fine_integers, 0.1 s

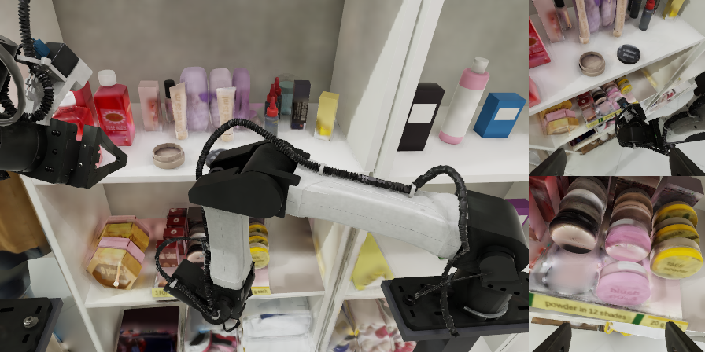R 282 11 -282, 79 -5 -61, 10 -97 21, 74. L 162 169 146, 67 -47 -57, -50 -86 12, 79. Camera -256 4 421, 79 -11 -60, -10 -99 5
28158,1085,-28174,26826,2824,12987,7365,16187,16881,14612,24538,-5850,12192,7932

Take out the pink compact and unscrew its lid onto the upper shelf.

28235,886,-28290,26830,2833,12932,7472,16201,16861,14611,24540,-5853,12190,8024
